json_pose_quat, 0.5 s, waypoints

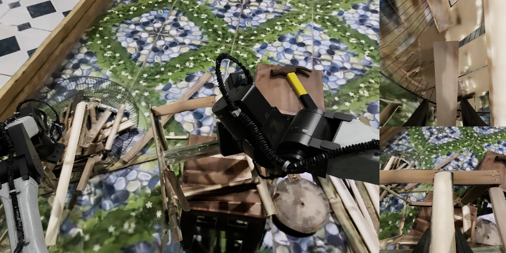R 308 -48 475, 74 12 -66, 18 -98 1, 29. L 495 524 61, 9 9 -99, -23 -97 -11, 41. Camera -48 61 961, 59 -3 -80, -6 -100 0
{"right": {"position": [0.308, -0.048, 0.475], "rotation": [0.030, -0.907, -0.084, -0.411], "gripper": 0.029}, "left": {"position": [0.495, 0.524, 0.061], "rotation": [0.048, -0.991, 0.118, -0.042], "gripper": 0.041}}

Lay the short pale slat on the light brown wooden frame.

{"right": {"gripper": 0.055}, "left": {"position": [0.495, 0.523, 0.063], "rotation": [0.049, -0.991, 0.119, -0.044], "gripper": 0.035}}
